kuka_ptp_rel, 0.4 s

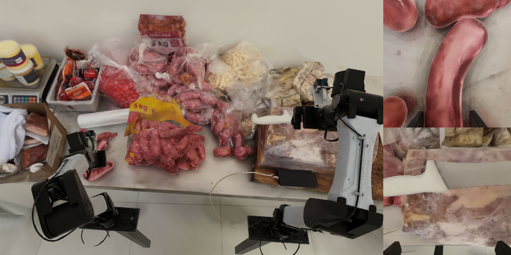R joints -12 77 97 -84 -5 -11, 275 -355 306, 43 0 -90, -1 -100 0, 94. L joints 28 69 24 -18 4 14, 228 415 27, 43 14 -89, 22 -97 -5, 46. Camera -159 -8 914, 54 4 -84, 6 -100 0

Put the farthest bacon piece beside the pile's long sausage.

L: PTP_REL {A1 -3.48, A2 -0.68, A3 19.81, A4 -18.96, A5 -7.27, A6 -21.36}
L: GRIP(87.4)
